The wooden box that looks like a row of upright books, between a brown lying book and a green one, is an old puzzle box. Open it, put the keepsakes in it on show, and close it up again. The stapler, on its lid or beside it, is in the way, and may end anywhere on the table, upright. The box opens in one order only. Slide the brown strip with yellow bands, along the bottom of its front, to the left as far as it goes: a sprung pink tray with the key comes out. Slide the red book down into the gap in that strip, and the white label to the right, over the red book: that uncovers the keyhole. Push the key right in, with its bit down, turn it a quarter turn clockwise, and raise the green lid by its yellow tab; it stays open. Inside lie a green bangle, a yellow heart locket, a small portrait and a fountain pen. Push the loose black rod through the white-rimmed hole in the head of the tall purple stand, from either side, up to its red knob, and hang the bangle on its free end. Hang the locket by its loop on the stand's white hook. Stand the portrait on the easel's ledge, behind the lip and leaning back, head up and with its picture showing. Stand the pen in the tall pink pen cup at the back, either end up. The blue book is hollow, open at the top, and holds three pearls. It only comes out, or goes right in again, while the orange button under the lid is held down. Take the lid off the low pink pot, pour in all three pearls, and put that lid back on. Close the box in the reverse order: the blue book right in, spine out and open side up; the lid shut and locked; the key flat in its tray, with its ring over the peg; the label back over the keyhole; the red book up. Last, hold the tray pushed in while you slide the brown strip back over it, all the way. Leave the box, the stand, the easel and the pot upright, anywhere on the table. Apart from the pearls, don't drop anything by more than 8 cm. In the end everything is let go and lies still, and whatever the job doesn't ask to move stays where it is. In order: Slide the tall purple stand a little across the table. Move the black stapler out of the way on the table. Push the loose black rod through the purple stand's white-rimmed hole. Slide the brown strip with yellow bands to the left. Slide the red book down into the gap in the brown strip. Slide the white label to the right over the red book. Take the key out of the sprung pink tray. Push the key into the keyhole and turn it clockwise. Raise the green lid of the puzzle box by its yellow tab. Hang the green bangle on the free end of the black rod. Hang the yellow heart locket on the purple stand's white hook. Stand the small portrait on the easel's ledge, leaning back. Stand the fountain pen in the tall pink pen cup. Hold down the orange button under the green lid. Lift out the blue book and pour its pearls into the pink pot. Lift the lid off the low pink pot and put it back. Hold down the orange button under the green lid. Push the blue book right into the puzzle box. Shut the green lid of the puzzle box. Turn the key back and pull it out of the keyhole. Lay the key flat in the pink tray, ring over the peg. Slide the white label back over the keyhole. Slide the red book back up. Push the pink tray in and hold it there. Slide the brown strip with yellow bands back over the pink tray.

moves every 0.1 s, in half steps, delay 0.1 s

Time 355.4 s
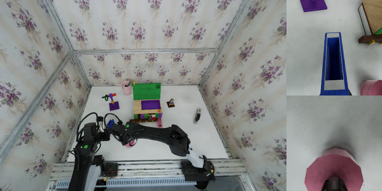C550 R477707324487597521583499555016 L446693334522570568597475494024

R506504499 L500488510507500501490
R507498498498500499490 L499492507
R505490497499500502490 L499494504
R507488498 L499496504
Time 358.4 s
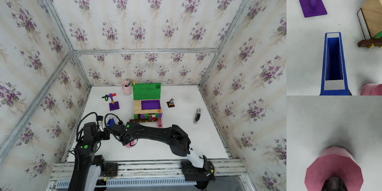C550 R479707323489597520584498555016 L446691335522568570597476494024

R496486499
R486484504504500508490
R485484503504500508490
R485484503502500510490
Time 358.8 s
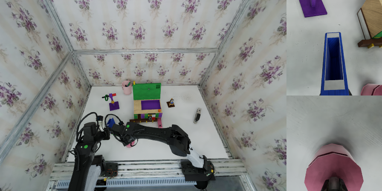C550 R480708323491598519583497555016 L446691335522568570597476494024

R485482506502500510490
R484480507502500510490
R482478506504500511490
R481478505504500511490
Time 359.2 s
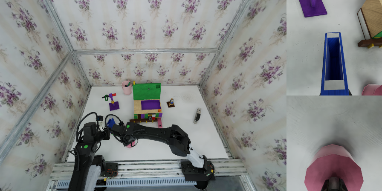C550 R480708322491598519583497555016 L446691335522568570597476494024

R481478505504500511490
R482478506504500511490
R482478506504500511490
R482478506504500511490
R482478506504500511490
R481478508504500511490
R482478506504500511490
R482478506504500511490
R482478506504500511490
R482480506504500511490
R482480506502500510490
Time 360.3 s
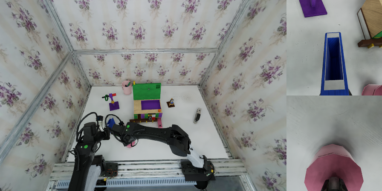C550 R480708322491598519583497555016 L446691335522568570597476494024

R483484505504500508490
R486486504502500507490
R483486505502500507490
R485486506502500507490
R483486505504500508490
R483486505504500508490
R483486505502500507490
R485486506502500507490
R485486506502500507490
R483486505504500508490
R483486505504500508490
R485486506504500508490
R485486506502500507490
R487486507502500507490
R485486506502500507490
R483486505502500507490
R483486505504500508490
R483486505504500508490
R483486505504500508490
R485486506502500507490
R485486506502500507490
R485486506502500507490
R483486505502500507490
R483486505504500508490
R483486505504500508490
R483486505504500508490
R485486506502500507490
R487486507502500507490
R488488506502500507490
R489486504502500507490
R490484502502500507490
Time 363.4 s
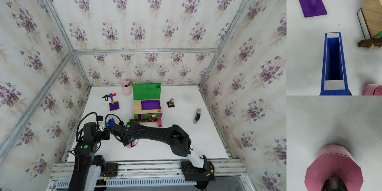C550 R480707323490598519583498555016 L446691335522568570597476494024

R494484501502500507490
R497486500
R497490500
R493492502
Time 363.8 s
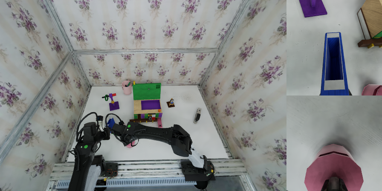C550 R480706322488597520583499555016 L446691335522568570597476494024

R493494502
R493496502
R493496502
R493496502
R493496502
R493496502
R496496502
R496496502
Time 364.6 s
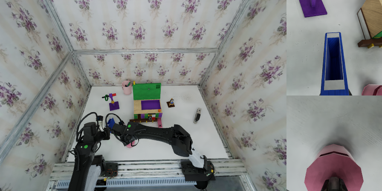C550 R480706323487597520583499555016 L446691335522568570597476494024

R496496502
R496496502
R496496502
R496496502
R496496502
R496496502
R497496500
R497496500
R497496500
hold
hold
R497500500
R499502502
R499506502500500497490
R499512502
R500516500
R499522502499500494490
R499524502
R499526502499500494490
R499524502
R500524503499500494490
R500526503499500494490
R500526503498500493490
R499524502499500494490
R500524500499500494490
R499526502499500494490
R500526503498500493490
R500526503498500493490
R499524502499500494490
R499524502
R499524502
R500526503498500493490
R499524502499500494490
R500524500499500494490
R500524500
R500524503499500494490
R500526503498500493490
R500524503499500494490
R500524500499500494490
R499524502499500494490
R500524503499500494490
R500524503499500494490
R500526500498500493490
R500526500498500493490
R500524503499500494490
R499524502
R499524502
R500524503499500494490
R500526503498500493490
R500526503498500493490
R500524500499500494490
R497524500
R499524502
R500526503498500493490
R500522503
R500520500499500494490
R497512500500500497490
R497506500
R499504502500500500490
R499502502
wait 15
R500504500
R500508500
R500514500500500497490
R503518500
R502522501499500494490
R502524501499500494490
R503526500498500493490
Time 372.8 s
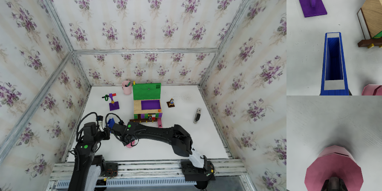C550 R479706323487597520583500555016 L446691335522568570597476494024

R502524501
R502520501
R500516500
R497512500
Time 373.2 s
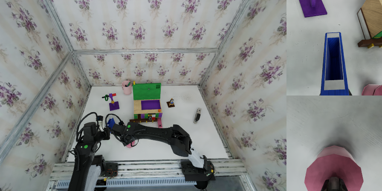C550 R479707323488597520583499555016 L446691335522568570597476494024

R497512500
R497512500
R497512500
R499512502
R499512502
R499510502
R497508500
R497508500
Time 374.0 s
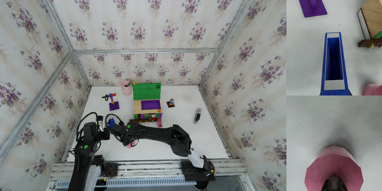C550 R479708323489597520583499555016 L446691335522568570597476494024

R497506500
R499504502
hold
hold
R497504500
R497504500
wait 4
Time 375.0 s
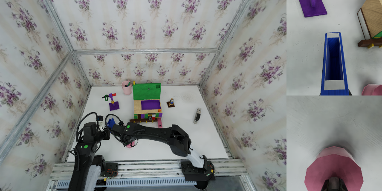C550 R479709323489597520583498555016 L446691335522568570597476494024

hold
R500500500502500501537
R500500500502500501537
R500500500500500500527
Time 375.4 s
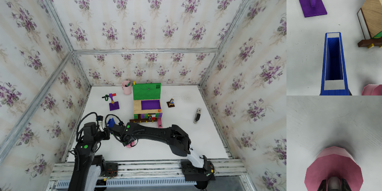C550 R479709323489597520583498555050 L446691335522568570597476494024

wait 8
R503492500
R503484500
R506460502
R507438503
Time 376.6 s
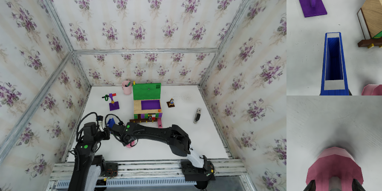C550 R479707323488597520583499555051 L446691335522568570597476494024

R531438522503498500500 L507494503
R557448538503496500500 L515488507503500500490
R579456551504494498500 L520482511
R582450558506492502500 L519472518506494502490
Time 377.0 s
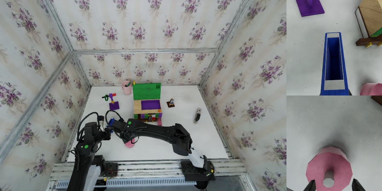C550 R486701329490597521583497555051 L449692335524568569597476490024

R570448557508488506500 L517464524509492502490
R565454553508486509500 L517458529512490502490
R544466535507488508500 L506464525512488502490
R542468537507488508500 L507464526512488502490
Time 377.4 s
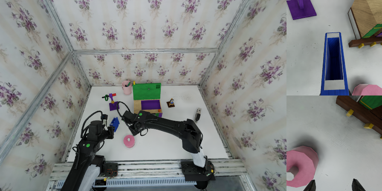C550 R496696338488597523582497557051 L454689337524567570597477489024

R544466541507488508500 L510462526512488502490
R559462548507488508500 L519456528512490502490
R547464538507490508500 L510462526512490502490
R547462538507488508500 L510462526513488500490
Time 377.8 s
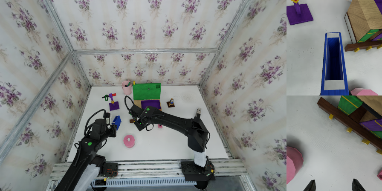C550 R505693346486596524581497559051 L458686339523566571597478489024

R548464539507486508500 L514464524514488501490
R557466544507486508500 L527460524514490501490
R546468535507490508500 L517462524516488500490
R546466535508488506500 L514460527516486500490
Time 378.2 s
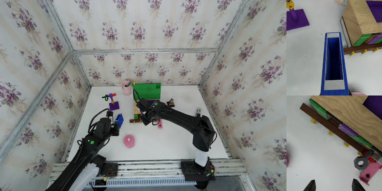C550 R513690354484595526579497561051 L463684340523565573597480488024

R548466536508486506500 L514460527516486500490
R557466544507486508500 L524456527517488501490
R546470532507490508500 L515460525516488500490
R546468532507488508500 L516466521518488499490
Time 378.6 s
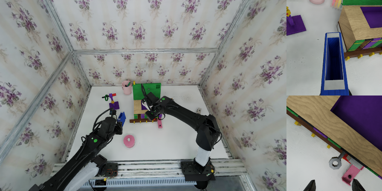C550 R522687362482594527577497563051 L467682342521563575598482487024

R546468532507486508500 L522472518518486499490
R554464541507484508500 L534474515520488501490
R543466532508488506500 L521476515517488498490
R540470533508488506500 L522476518518484499490
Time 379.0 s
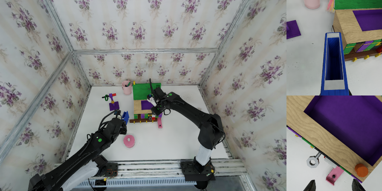C550 R530686368481594527576497565051 L474681342521561577598485485024

R541474535505486507500 L530476517523484500490
R533474532504486508500 L529476515521486499490
R522488523501490506500 L540486511526486500490
R502510504496490502500 L548492511528484500490
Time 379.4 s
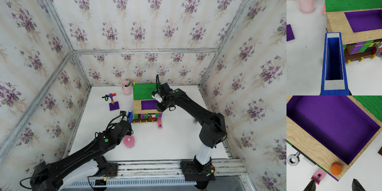C550 R537684374478593529574497567051 L482681343519555581598488485024

R489528491490490500500 L562506506532484502490
R491528492490494500500 L544532497527482501490
R491520492493496499500 L519546492527480499490
R492512491494496501500 L507552488525480497490
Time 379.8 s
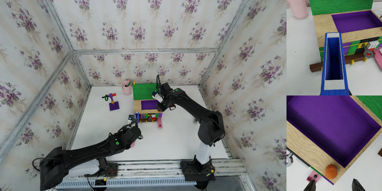C550 R537688374479595525573498569051 L492688340518549585598494483024

R493506492 L499532494522482495490
R493504492 L503528500521482494490
R493502492 L505526504519482492490
R493502492 L506536502517482495490
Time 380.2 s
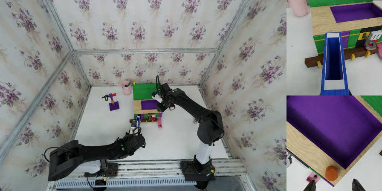C550 R537689374480595524572498569051 L495698338515544589599496486024

R493502492 L503534500515484497490
R493502492 L493514502514486496490
R493502492 L492500514513484497490
R493502492 L487496523511482499490
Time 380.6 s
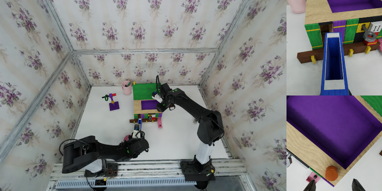C550 R537689374479595524572498569051 L497702338513541590599496488024

R493502492 L489500527509482502490
R495502493 L491496527506482502490
R497502495 L492490529507482501490
R501502496 L490490522507484501490
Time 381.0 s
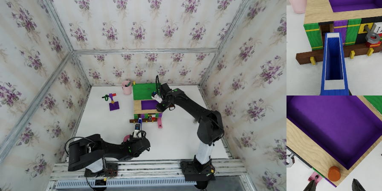C550 R536689373478595523572499570051 L498703340510541591600496491024

L484496520506484505490
L484498520506484505490
L485496521505484504490
L485494516505486504490
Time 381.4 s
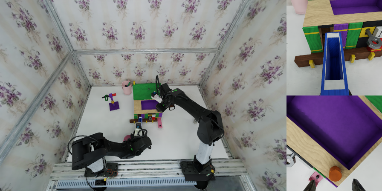C550 R536689373478595523571500570051 L498704342507541591600497494024

L483494512505488504490
L481496508505490507490
L479498506505490507490
L478498508505490507490
L478498508505490507490
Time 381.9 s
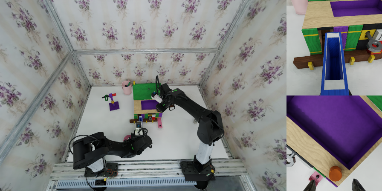C550 R536689373478595523571500570051 L499704343507540591600496494024

L481498508505490507490
L481498508505490507490
L481498508505490507490
L481498508505490507490
L481498508505490507490
L481496508505490507490
L482496506505492504490
L487496503503494503490
